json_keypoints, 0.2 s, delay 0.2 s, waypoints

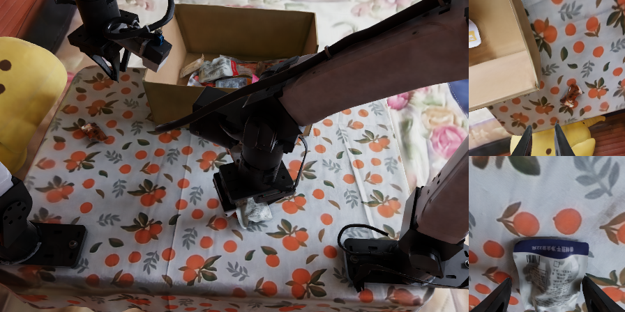R 86 -55 17, -3 9 -100, 39 -92 -9, 71. L 278 186 134, -4 2 -100, -93 36 4, 20. Camera -198 -43 557, 58 3 -81, 5 -100 0
{"right": {"points": [89.6, -65.7, 136.6, 68.2, -13.4, 21.3, 103.4, -97.2, 12.9]}, "left": {"points": [282.1, 184.6, 254.2, 259.2, 193.8, 135.1, 296.7, 179.2, 133.5]}}

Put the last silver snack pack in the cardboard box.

{"right": {"points": [90.4, -66.7, 129.9, 69.9, -22.6, 13.3, 100.3, -95.0, 7.2]}, "left": {"points": [269.3, 201.9, 244.3, 244.7, 214.3, 124.9, 289.4, 193.6, 123.7]}}
